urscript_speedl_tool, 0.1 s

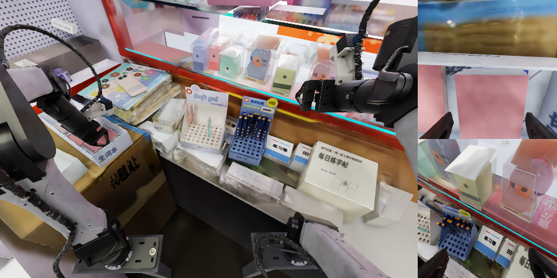R 270 257 365, -1 58 82, 100 0 2, 93. L -370 453 389, 10 98 18, 87 1 -50, 83. Camera 454, 1 76 65, 100 -1 0

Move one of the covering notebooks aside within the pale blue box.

speedl(in_tool([0.000, 0.000, 0.000, 0.00, 0.00, 0.00]), a=5) # right
rq_move(0) # right
speedl(in_tool([-0.002, 0.003, 0.000, 0.00, 0.00, 0.00]), a=5) # left
rq_move(30) # left
